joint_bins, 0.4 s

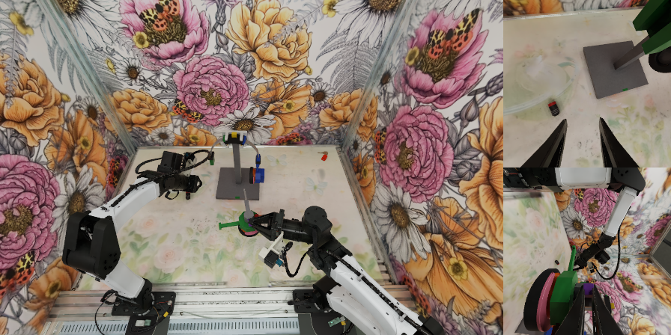R joints 31 42 26 10 -45 -89, 164 -67 266, 25 97 -6, 10 4 99, 11. L joints -15 94 70 -31 8 -2, 403 168 143, 52 -29 -80, -31 -94 14, 44. Camera -140 -58 887, 64 -1 -77, -1 -100 0

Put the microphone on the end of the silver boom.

128 128 127 130 129 129 0 128 179 183 105 110 93 122
